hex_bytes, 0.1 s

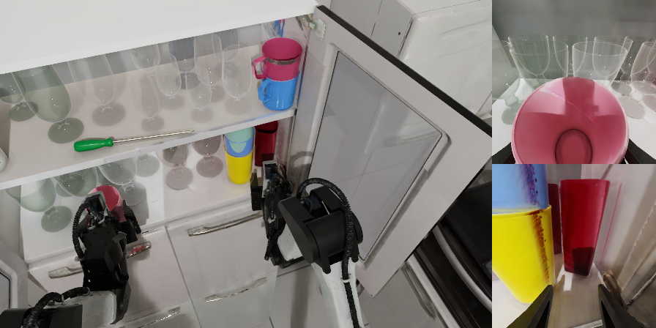R 57 818 593, -11 12 99, 99 -4 12, 53. L -318 746 442, -32 20 93, 94 -3 33, 75. Camera 866, 0 79 61, 100 0 0

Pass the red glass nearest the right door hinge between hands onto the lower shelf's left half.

8047FD8168008008006C8800800800800800800484
